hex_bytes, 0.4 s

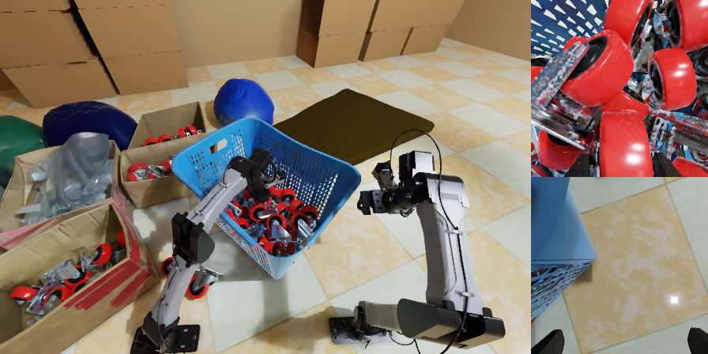R 347 535 384, -4 89 46, 100 2 5, 92. L -4 665 522, 23 93 30, 47 16 -87, 49. Camera 833, 1 73 68, 100 -1 0

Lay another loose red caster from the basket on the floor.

8008008008008008000007FB7F77F6815801811FFF
